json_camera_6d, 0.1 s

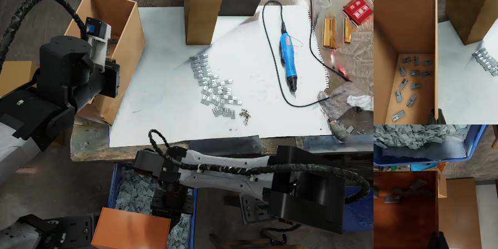R -46 263 617, -17 92 36, 98 18 1, 3. L -175 -142 563, 19 -55 81, 96 28 -3, 2. Camera 727, 6 -28 -96
{"right": {"position": [-0.046, 0.263, 0.617], "rotation": [0.059, -0.355, 0.933, 0.983, 0.182, 0.007], "gripper": 0.003}, "left": {"position": [-0.175, -0.142, 0.563], "rotation": [0.216, -0.785, -0.581, 0.958, 0.284, -0.027], "gripper": 0.002}}

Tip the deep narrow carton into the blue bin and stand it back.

{"right": {"position": [-0.035, 0.293, 0.614], "rotation": [0.097, -0.089, 0.991, 0.985, 0.150, -0.083], "gripper": 0.000}, "left": {"position": [-0.175, -0.140, 0.568], "rotation": [0.217, -0.791, -0.573, 0.959, 0.283, -0.028], "gripper": 0.000}}
